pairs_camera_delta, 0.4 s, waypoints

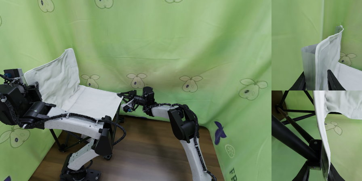R -88 36 921, -93 -22 30, -2 -78 -63, 29. L -435 -23 590, -23 -59 77, 97 -13 19, 36. Camera 799, 0 -80 -60

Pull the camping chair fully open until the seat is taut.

R: position x=+3 y=+2 z=-6 rotation rx=+1.3 ry=-1.2 rz=-2.0 grip=-7 | L: position x=-2 y=+5 z=+3 rotation rx=-0.2 ry=+1.3 rz=-0.2 grip=-5
